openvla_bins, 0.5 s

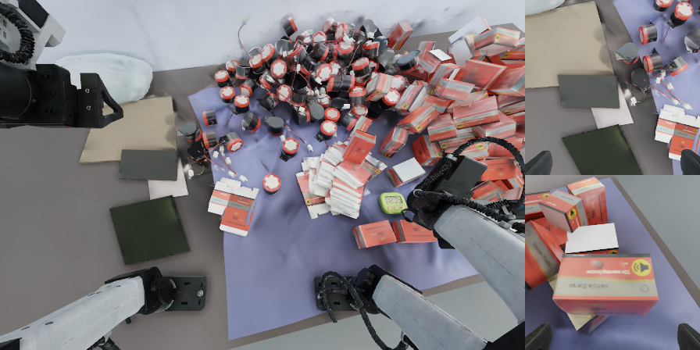R 470 108 466, 85 30 43, -13 91 -39, 93. L -278 -99 313, 0 -9 100, 100 0 0, 94. Camera 561, 0 -41 -91

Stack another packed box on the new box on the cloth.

128 128 128 128 128 128 254 128 128 128 128 128 128 255
